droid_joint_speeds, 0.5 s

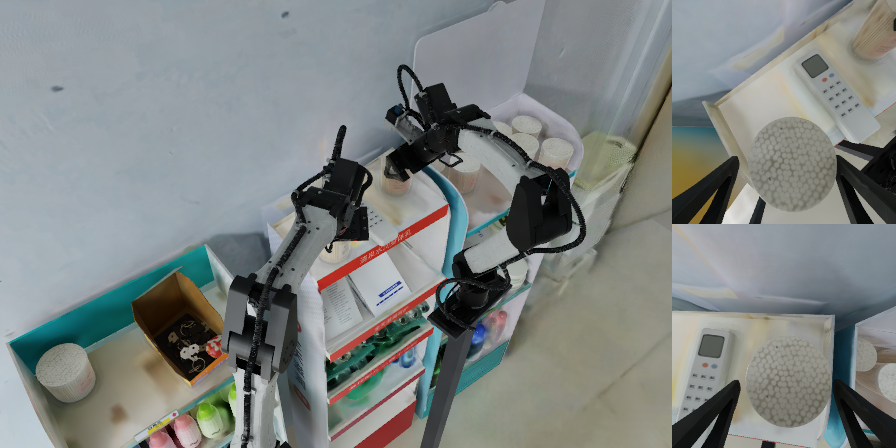R joints -17 63 61 -54 -11 -15, 278 -361 214, 59 2 -81, 2 -100 -1, 94. L joints -65 108 102 -52 -15 -21, 243 -104 214, 46 -36 -81, -63 -77 -2, 94. Camera -357 443 1097, 50 -47 -73, -69 -73 0

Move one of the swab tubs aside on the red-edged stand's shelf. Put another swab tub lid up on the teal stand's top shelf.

[0.03, 0.04, -0.06, 0.11, 0.02, 0.02, 0.00, 0.02, 0.05, -0.02, 0.08, 0.01, 0.02, 0.00]
